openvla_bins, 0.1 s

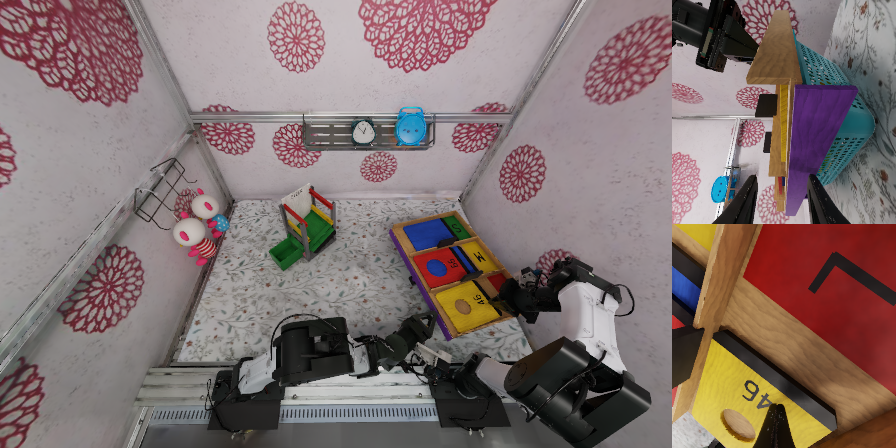R 461 229 664, -23 36 90, 71 70 -10, 0. L 275 270 657, 81 -45 37, 0 64 77, 40. Camera 800, 0 -64 -77

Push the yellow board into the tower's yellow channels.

130 129 130 127 126 127 0 128 128 128 128 128 128 110
